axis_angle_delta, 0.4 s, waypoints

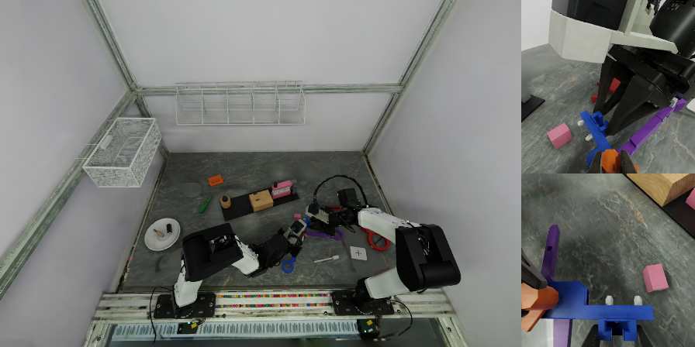R 276 -166 69, 19 68 -71, 96 -27 0, 26. L 230 -115 97, 64 -73 -23, -76 -66 0, 14. Camera -114 58 871, 64 -2 -77, -2 -100 1

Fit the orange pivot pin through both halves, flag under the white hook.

right position: 0.0 0.0 0.0; rotation: 0.85 0.33 0.42 0.1; gripper: 1.4
left position: -0.3 -0.2 -0.5; rotation: 0.19 0.08 -0.98 3.3; gripper: 0.0
